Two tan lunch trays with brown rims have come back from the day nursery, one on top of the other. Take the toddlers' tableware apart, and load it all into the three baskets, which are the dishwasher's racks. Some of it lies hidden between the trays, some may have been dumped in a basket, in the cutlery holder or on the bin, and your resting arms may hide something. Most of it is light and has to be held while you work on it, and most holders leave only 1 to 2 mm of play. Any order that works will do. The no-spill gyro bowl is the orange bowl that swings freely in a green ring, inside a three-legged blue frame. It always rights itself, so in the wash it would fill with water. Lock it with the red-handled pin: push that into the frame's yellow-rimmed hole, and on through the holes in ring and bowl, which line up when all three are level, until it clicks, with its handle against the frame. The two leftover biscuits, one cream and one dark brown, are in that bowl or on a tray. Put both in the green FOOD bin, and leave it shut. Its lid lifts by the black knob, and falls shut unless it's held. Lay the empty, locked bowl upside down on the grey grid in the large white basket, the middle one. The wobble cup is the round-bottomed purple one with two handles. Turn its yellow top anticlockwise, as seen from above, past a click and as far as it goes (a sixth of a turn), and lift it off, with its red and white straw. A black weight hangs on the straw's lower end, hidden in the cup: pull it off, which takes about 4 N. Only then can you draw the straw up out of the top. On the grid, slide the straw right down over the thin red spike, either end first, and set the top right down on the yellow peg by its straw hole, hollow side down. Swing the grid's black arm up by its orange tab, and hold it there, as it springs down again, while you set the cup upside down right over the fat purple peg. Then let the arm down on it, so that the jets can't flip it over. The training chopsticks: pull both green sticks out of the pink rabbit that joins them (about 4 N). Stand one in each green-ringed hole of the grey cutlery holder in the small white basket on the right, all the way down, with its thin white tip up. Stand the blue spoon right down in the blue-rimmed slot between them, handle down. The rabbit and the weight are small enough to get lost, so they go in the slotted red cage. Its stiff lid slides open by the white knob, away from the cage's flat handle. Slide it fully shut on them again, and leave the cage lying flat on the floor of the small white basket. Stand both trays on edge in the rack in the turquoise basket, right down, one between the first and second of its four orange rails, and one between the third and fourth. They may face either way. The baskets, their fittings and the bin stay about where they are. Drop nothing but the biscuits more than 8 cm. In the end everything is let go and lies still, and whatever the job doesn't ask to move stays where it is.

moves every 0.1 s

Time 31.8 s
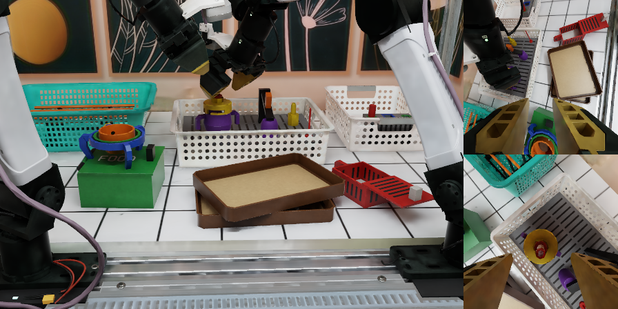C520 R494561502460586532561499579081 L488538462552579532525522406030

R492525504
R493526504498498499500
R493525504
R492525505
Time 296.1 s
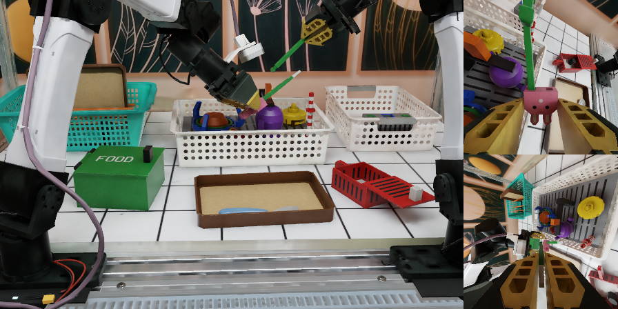C520 R535532501426565516567574509006 L511563484574567500528470409042

R499506491495498501495 L498497505502497505490
R499506491495498501495 L498497505502497504490
R499506491496498501495 L498498503501498503490
R499505493496498501495 L498500501
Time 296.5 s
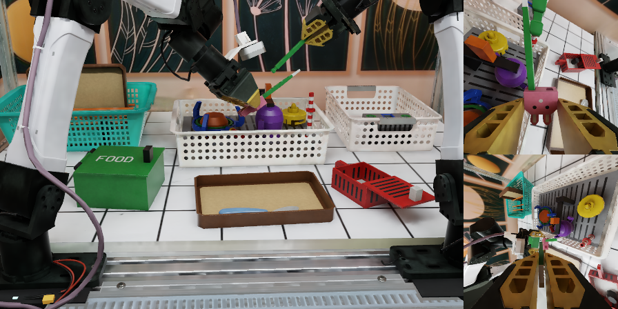C520 R535533500426566515567574509006 L511562485572569503530473409042

R499505494496498501495
R499502496497499501495
R498502498
R499500499
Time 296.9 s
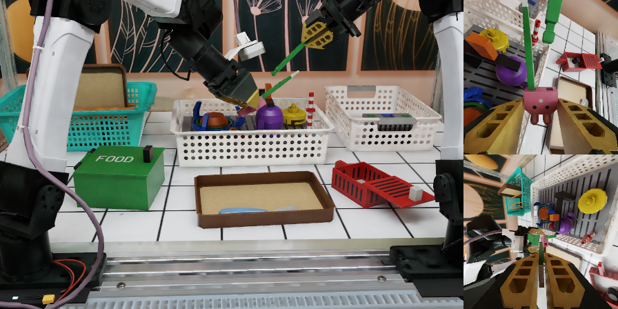C520 R535534499426566512567574507006 L510562485571570503531473409042

hold
hold
hold
R521501496494506496495
R543501492487512491495
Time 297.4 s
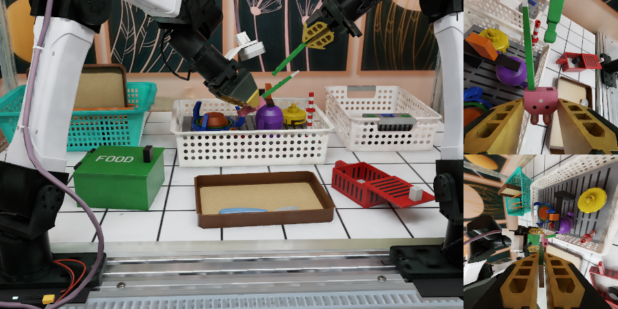C520 R538534498426566511567574504006 L510562485571570503531473409042

R567504501493514480495
R581505512502513469495
R583511522509509461495 L502493503503501497490
R582516528511506457495 L504488506506501494490
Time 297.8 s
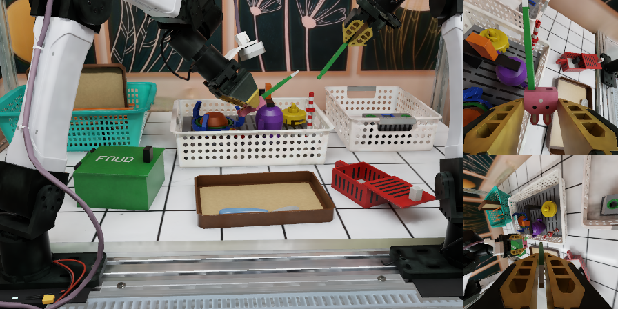C520 R560535503446581522582557494006 L510562485571570503531473409042

R583519532510506456495 L505482507509502492490
R586518536509506456495 L507477509511502489490
R587515537508508458495 L507474508512503489490
R587511538508509461495 L506472506512503488490
